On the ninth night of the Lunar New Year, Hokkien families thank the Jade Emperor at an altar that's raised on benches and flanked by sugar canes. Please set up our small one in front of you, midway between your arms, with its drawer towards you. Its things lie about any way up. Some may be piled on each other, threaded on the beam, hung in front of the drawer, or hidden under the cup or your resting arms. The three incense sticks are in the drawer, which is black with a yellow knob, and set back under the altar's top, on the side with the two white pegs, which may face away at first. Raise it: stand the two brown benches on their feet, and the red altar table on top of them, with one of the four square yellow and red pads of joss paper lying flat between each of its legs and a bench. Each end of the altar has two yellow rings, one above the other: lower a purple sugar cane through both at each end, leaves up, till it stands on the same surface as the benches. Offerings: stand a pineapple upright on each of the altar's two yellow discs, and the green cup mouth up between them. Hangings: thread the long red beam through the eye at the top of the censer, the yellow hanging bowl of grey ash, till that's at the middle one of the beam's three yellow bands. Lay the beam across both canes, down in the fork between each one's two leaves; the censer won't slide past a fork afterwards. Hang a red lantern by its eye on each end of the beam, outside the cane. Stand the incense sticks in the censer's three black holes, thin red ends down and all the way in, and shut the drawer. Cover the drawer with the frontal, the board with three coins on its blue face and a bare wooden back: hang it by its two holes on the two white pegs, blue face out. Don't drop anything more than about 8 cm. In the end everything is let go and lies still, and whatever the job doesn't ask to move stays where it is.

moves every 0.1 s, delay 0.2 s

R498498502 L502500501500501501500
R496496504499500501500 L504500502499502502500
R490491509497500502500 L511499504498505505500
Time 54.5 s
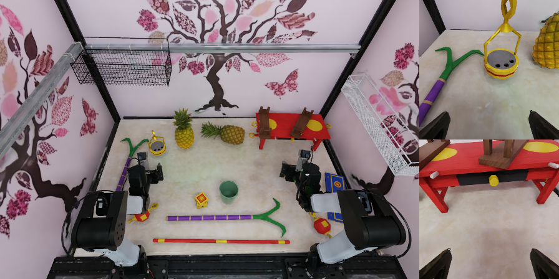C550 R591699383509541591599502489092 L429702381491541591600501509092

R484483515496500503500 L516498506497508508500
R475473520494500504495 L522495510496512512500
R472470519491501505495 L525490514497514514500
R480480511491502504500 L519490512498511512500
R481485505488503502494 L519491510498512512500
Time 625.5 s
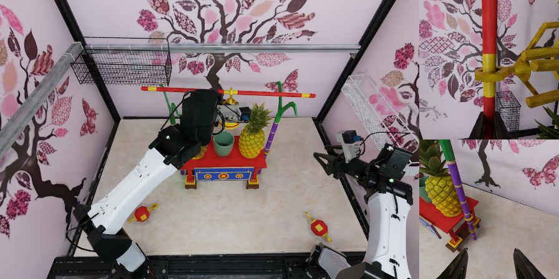C550 R590643360450534580585499553054 L501597380518511598494599490011

L495500498504500493490
L496499499503500494490
L497498499502500495490
L497497499502500496490
L497498499502499497490
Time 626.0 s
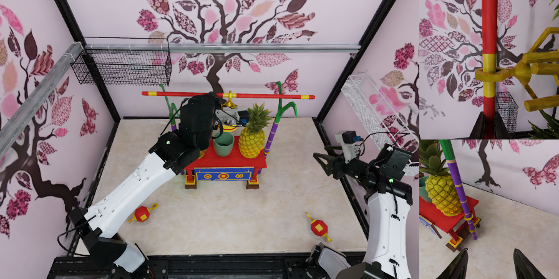C550 R590644359450534580585500553054 L500600379519509598496600491011

L498501499
L499502499501499498490
L499499499
L498496498502500497490
L497495499502499497490
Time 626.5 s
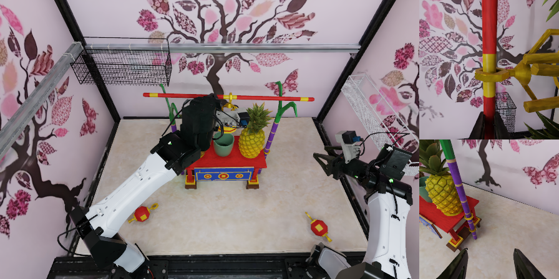C550 R590644359450534580585500553054 L501602380519510598496599491011

L497495498502499497490
L497496498502500497490
L497495498502499497490
L497495498502499497490
L498495498502500497490
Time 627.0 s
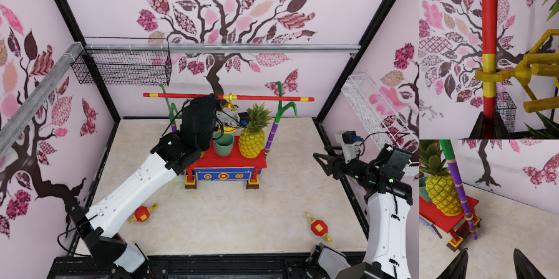C550 R590644359450534580585500553054 L501602380519510598496599491011

L497495499502499497490
L497496499502499497490
L497495498502500497490
L497496498502499497490
L498495498502500497490
L498495498502500497490
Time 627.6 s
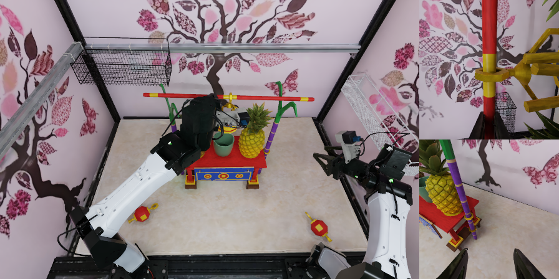C550 R590644359450534580585500553054 L501602380519510598496599491011

L497496499502499497490
L498496498502500497490
L497495498502500497490
L497496498502499497490
L498495498502500497490
L498496498502500497490
L497496498502499497490
L498496498502500497490
L497495498502500497490
L497496499502499497490
L498495498502500497490
L498495498502500497490
L497496498502500497490
L498496498502500497490
L498496498502500497490
L498496498502500497490
L498495498502500497490
L498496498502500497490
L498495498502500497490
L498495498502500497490
L498495497502500497490
L498495497
L497495497
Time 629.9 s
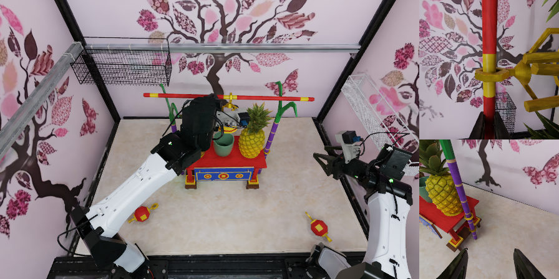C550 R590644359450534580585500553054 L501602380519510598496600491011

L497494498
L497494497
L497497497
L497500497501499497490
L496504498
L496506498
L494508498501499497490
L494506498501499497490
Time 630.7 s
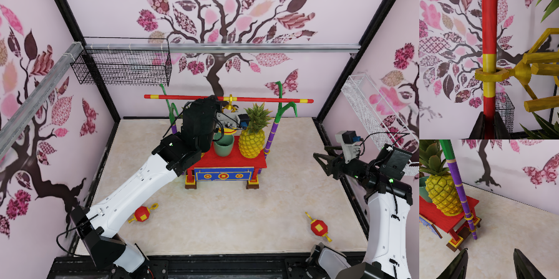C550 R590644359450534580585500553054 L501605380519511598495599490011

L495504498502499496490
L495502498502499496490
L495503498502499496490
L495503498502499497490
L495505499
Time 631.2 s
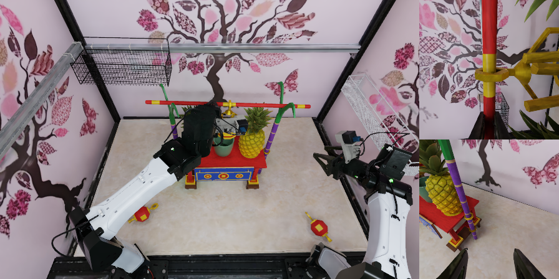C550 R590644359450534580585500553054 L501609380519511598496599489011

L496505499
L496506499
L496507499
L496508499
L496508499
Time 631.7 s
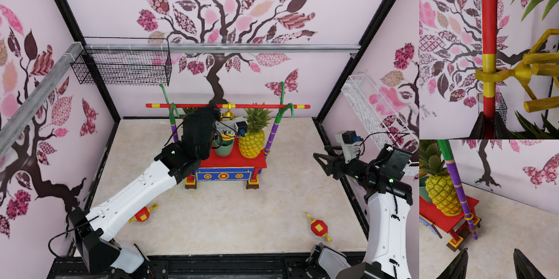C550 R590644359450534580585500553054 L500611380519509598499600491011

L496508499
L497507500
L497507500
L497507500
L497507500
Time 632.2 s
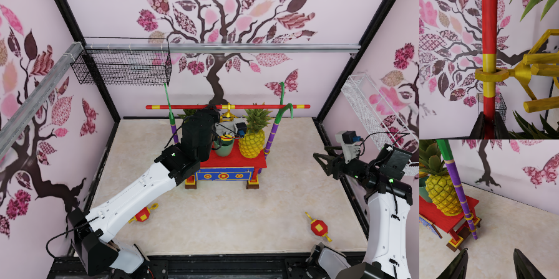C550 R590644359450534580585500553054 L500612379519508598499600492011

L497507500
L497507500
L497506500
L498506501
L499506501
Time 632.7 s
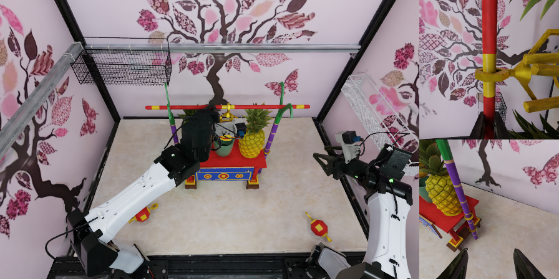C550 R590644359450534580585500553054 L500612379519507598500600492011

L499506501
L499506501
L499506501
L499506501
L499506501
L499506501
L499506501
L500506501
L500506501
L500506501498499501520
L500506501498499501520
L500506501498499501516
L500505501
L500504501
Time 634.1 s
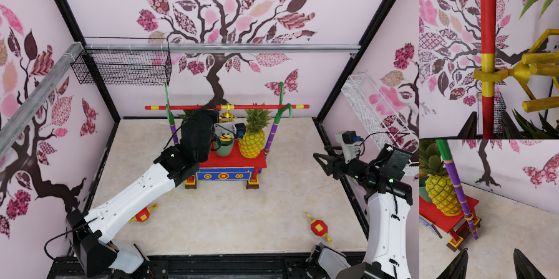C550 R590644359450534580585500553054 L499612379518508598500600492029

L500504501
R500502499498501500500 L501503500
R501503498497501500500
R502509496493504499500 L501501497
R503514494490506498500 L501500495
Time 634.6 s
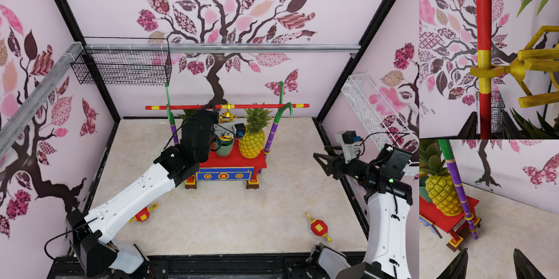C550 R590644359450534579585501553054 L499613379518509598499600491029

R504521491485508495500 L501499490
R504526488482509494500 L500497486
R505530484479510492508 L500495480
R507531481478510490508 L499493476
R509531479476509488508 L498493471
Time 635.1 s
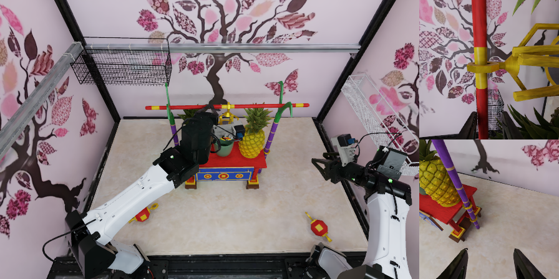C550 R590652356457549576589508546057 L499613376517509598499600491029

R510532477476508487500 L498494467
R510532476475506486506 L497494465
R510534475474505486505 L496495465
R511533474474503485507 L492500467497499502500
R512531473474502485505 L489505469495499503500
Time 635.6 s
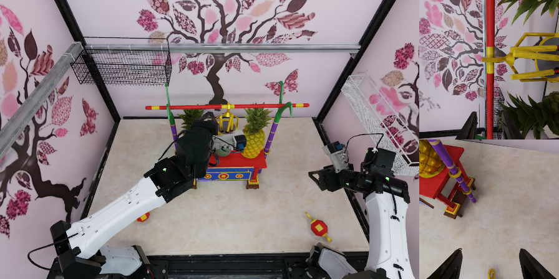C550 R592664348470573561593509536069 L498609363519508598500600492029

R512527473476501485506 L481518476490499505500
R511524474477499485500 L475529481486499506500
R510518478482499488500 L477532487486500506500
R510516479482497488500 L476538490484499507512
R510515479482497488500 L476541492483500507512
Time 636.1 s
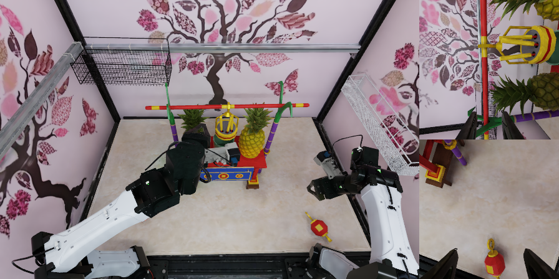C550 R594675340482591537594506533077 L491613354518517597498598483029

R508514481483496489500 L480539492483500506506
R509514480483495489500 L479540491482500505508
R509514478482495489500 L478541490481499504508
R508513479483495490500 L479538491482499504505
R508514478482494490500 L478539489481498504508
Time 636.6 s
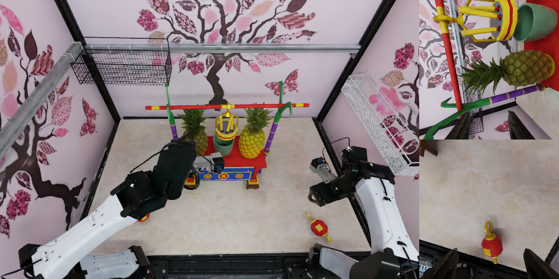C550 R596681334491598519594502535077 L480625352512536592493593465048

R509515476481493489500 L478540488480498504508
R508514477481493490500 L480538489481498504500
R508516474480493490500 L478539488480497504507
R509517473479492490500 L477540486479496504507
R508515474481493492500 L480535487481497503500
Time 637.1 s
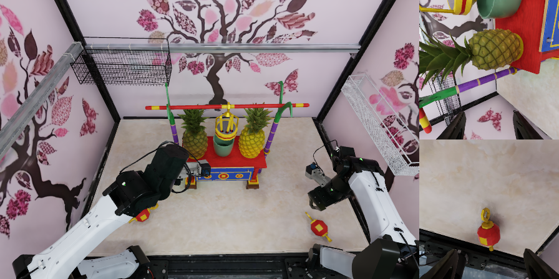C550 R598685330499600504592499540077 L471636350505553585493585447057

R509515475482492492500 L480536486480496504506
R509515476482492492500 L478537485479495504506
R507512478484493493500 L483532487482496503500
R507516481488494495500 L482536485480495504507
R507519483492496497500 L480538484477494504507
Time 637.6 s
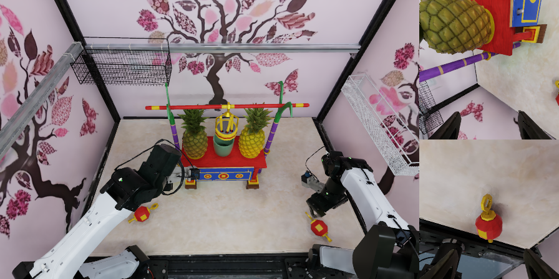C550 R599692324507599485589501546077 L459648346494571570496570429067

R506516486494496497500 L484531487481495503500
R506511492496497498500 L483533485479494503506
R506507495497497498500 L482534483478494503506
R505505494497498498500 L477539481475491503505
R504503493496498498500 L476541479473490503500
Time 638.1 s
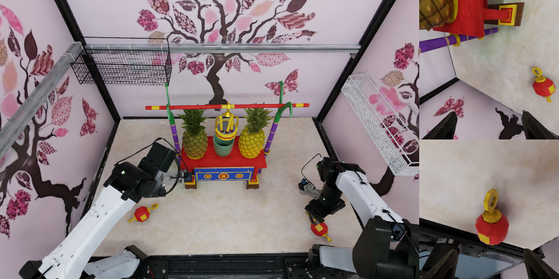C550 R600698321509598481588502548077 L451659343485583553503554416079

R504501493496498498500 L478540478473489502500
R504501493496498498500 L479538478474488501500
R504500492496498498500 L481536479475487499500
R504500491495498498500 L483535479475486498500
R504500491495498498500 L485534481477484497500
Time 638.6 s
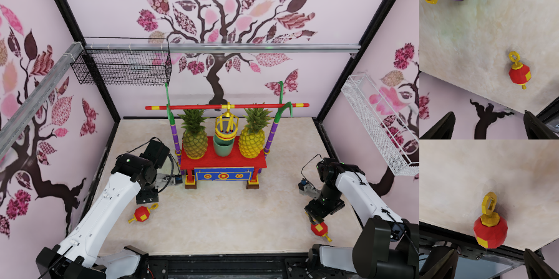C550 R600699321509598482588501548077 L440673339474593524519530406080

R504500491495498498500 L488534481478483497500
R504500491495498498500 L490532483481481496500
R504500491495498498500 L493530486483480496500
R504500491495498498500 L495528488486481496500
R503500492496498499500 L498525490488483496500
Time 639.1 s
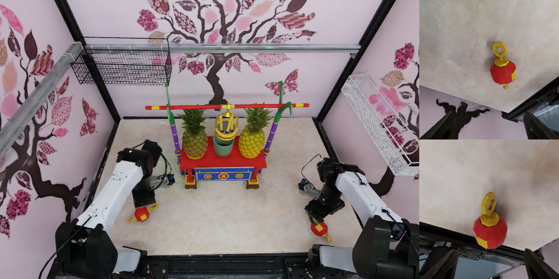C550 R600699321509598482587501549077 L433686336473596497542509410080

R502500492496499499500 L501518491491488497500
R501500494497499500500 L502515492493493497500
R500500495 L502514491494497497500
R500500496 L501514490494499498500
R500499496 L501513491494500498500
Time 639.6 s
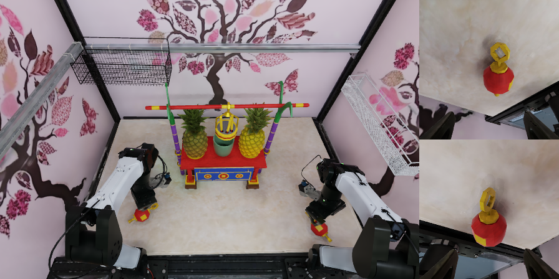C550 R601699320511597480587500550077 L431693335477596488556503417080

R500499496 L501512492495500498500
R500499496 L501509492495500498500
R500499496 L501509492495500498500
R500499496 L501509492495501498500
R499500497 L502508491494501498500
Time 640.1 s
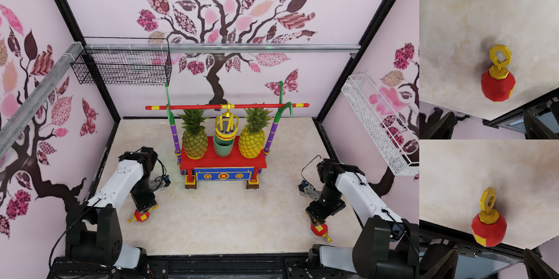C550 R601699320511597480586500550077 L430696334477596487557503418080

R499500498 L502505491494501498500
L503503492494502498500
L503503492494502498500
L503503491494502498500
L503503491494502498500
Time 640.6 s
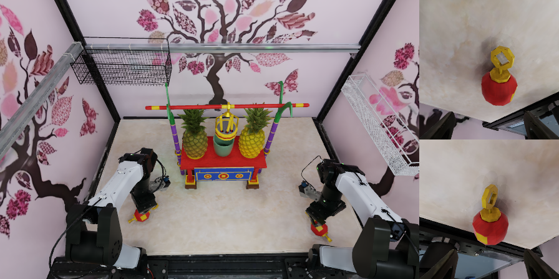C550 R601699319511597479586501550077 L430698334477597488558504418080

L503503490493502498500
L503502490493502498500
L503502490493502498500
L503502490493502498500
L503502490493502498500
L503502490493502498500
L502502491494501499500
L501500493495501499500
L501500495
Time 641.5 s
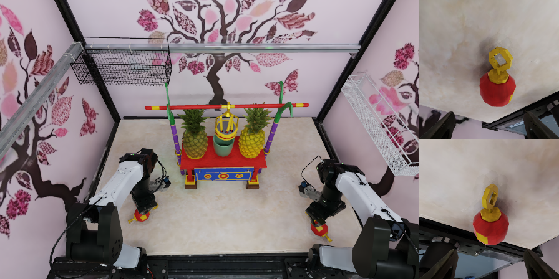C550 R601699319511597478586502550077 L431699333478596485558501418080

L501499497
L500499498
L500499498
hold
hold
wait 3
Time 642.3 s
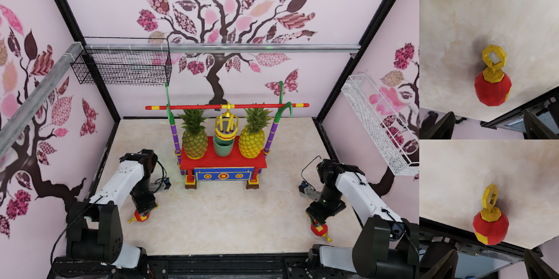C550 R601699319511597478586502550077 L431699332478596483557499418080

hold
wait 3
R501504499 L500503500
R502508498 L500506499502500501500
R503516496 L498514497
R504521498 L497521495
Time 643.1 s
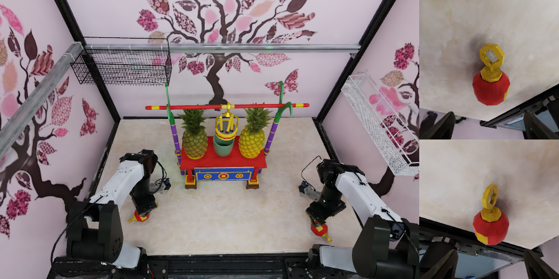C550 R601700318511597477587502550077 L431699331478596482557498418080

R505524500502500499500 L495525496
R505523503503499499500 L494523499504500501500
R505518505504499499500 L495518502504500500500
R505515506505499499500 L496516503504500500500
R505513506505499499500 L497514503504501501500
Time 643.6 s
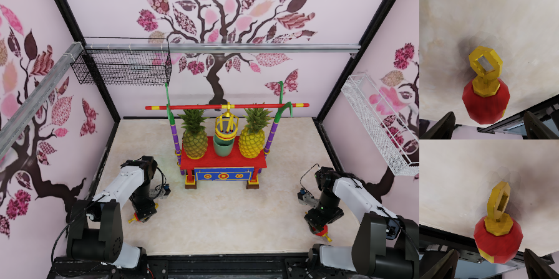C550 R601708315510596474588504548077 L429707328478596481558496418080

R505512505504498499500 L497514501
R505511505503498499500 L497513500
R505509505503498499500 L497512501
R505510504503498499500 L496512500
R504510504503498499500 L496513499
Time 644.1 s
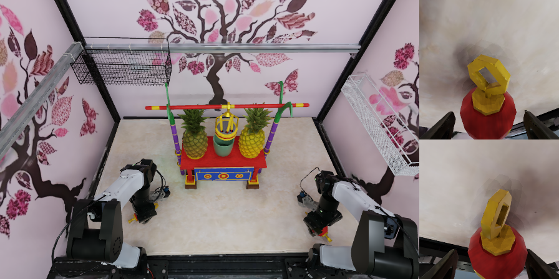C550 R602712314510597476588503548077 L429710329479596483557498418080

R504507504502498499500 L497510499
R503504505502498499500 L498507500
R503502505503498499500 L498505500
R503502505503498499500 L498505499
R503502504502498499500 L498504498
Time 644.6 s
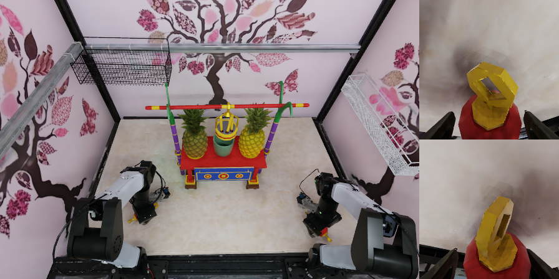C550 R603714314510597476588503548077 L429713329479596484557499418080

R503501504 L498504498
R503501504 L498504497
R503501504 L498504498
R502501504 L498504497
R502501504 L498504498
R502501504 L498504497
R502501504 L498504497
R502501504 L498504497
R502501504 L498504497
R502501502 L498504497
L498503498
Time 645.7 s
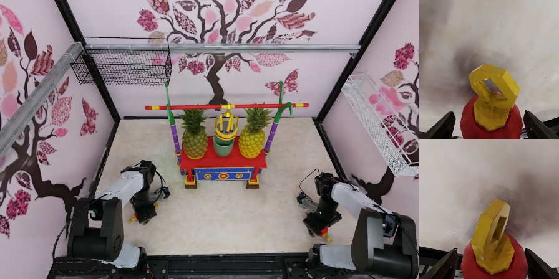C550 R603714315511597477587501549077 L429713329479596484557499418080

L498501501
L498500501
L499500501
R500500500500500500495 L499500500500500500495
R500500500500500500495 L499500500500500500495
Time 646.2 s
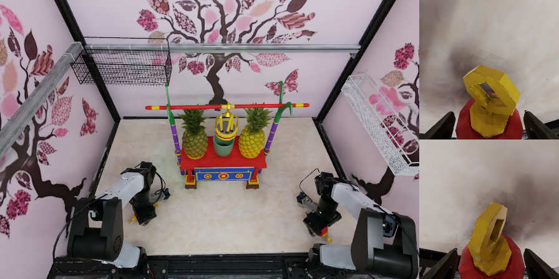C550 R603714315512597478587501549077 L428714329478596484557499418080

R500500500500500500490 L500500500500500500490
R500500500500500500490 L500500500500500500490
R500500500500500500490 L500500500500500500490
R500500500500500500490 L500500500500500500490
R500500500500500500490 L500500500500500500490
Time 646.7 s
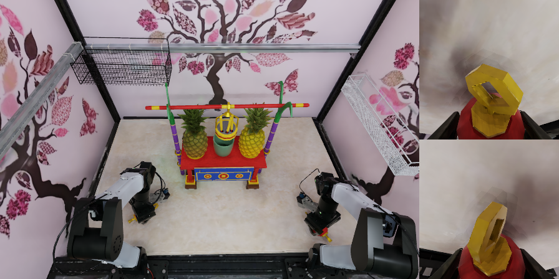C550 R603714315512597478587501550061 L428714329478596484557499418065

R500500500500500500490 L500500500500500500490
R500500500500500500490 L500500499500500500490
R500500500500500500495 L500500499500500500490
R500500500500500500495 L500500499500500500495
R500500500500500500495 L500500500500500500495
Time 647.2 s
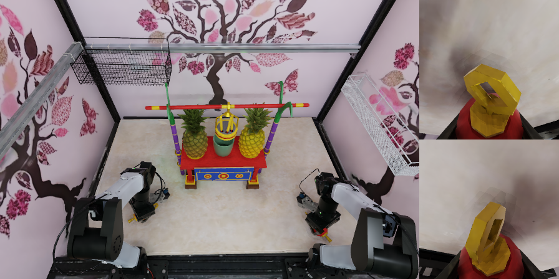C550 R603714315512597478587501550056 L428714329478596484557499418055

R500500500500500500505 L500500500500500500495
L500500499500500500505
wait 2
R500495500 L500495500
R500490500 L500491500
R499479501 L500480500
R499468502 L500468500
R499462507504502501500 L500458506502499498500
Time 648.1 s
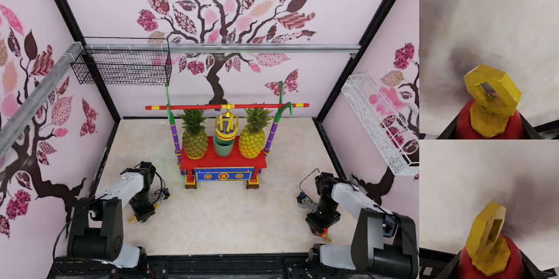C550 R603713315511597477587501550056 L428713328478596483557498418055

R497462508506503502500 L500455508503497495500
R495463513510506504500 L501454511505496489500
R493463519514508506500 L504454513506495484500
R491463526519509508500 L507453518509497480500
R490464531522510509500 L511453522512499477500
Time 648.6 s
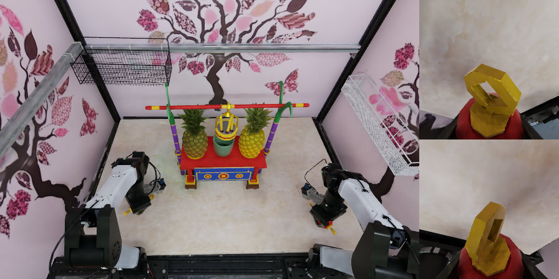C550 R604700321511599489588496547056 L426698333485598489561501421056

R489464534523510510500 L513454523514501476500
R489463537524510511500 L515455524515502475500
R489462540525509512500 L516455525516503475500
R489460542527508513500 L516455527517503475500
R489457546529506513500 L517456528517504475500
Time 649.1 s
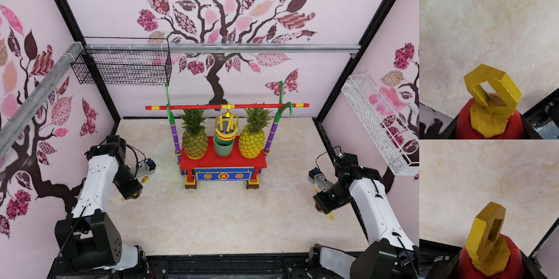C550 R602688332502599513593493536056 L426682343509599506565499424055

R489454549530505514500 L517456529518504475500
R489451551531504514500 L517455530519504475500
R489448552531503514500 L516453531520504475500
R489445552532501515500 L516451531520504475500
R489441553532499515500 L516450531520505474500
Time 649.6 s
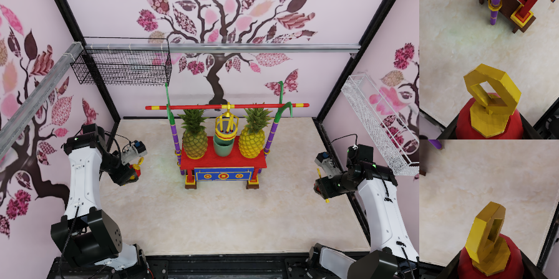C550 R600676345491591540596497528056 L428667353534591525564497423056

R489438553533497515500 L516449531521505474500
R488436553532495515500 L516447531521505474500
R487435552532493515500 L517445531521506474500
R488432552533491514500 L517443532522507474500
R487429550533489514500 L516443532522507473500
